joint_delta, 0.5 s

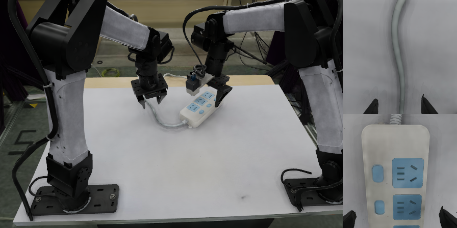R joints 34 128 105 -70 -14 -103, 324 -44 49, -18 18 -97, 69 72 1, 92. L joints -30 107 71 -47 -3 -49, 317 135 36, 15 -1 -99, 32 -94 6, 46. Camera -286 95 562, 72 -3 -69, -4 -100 1

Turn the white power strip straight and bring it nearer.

R501518495510487500500 L498525513518506492499
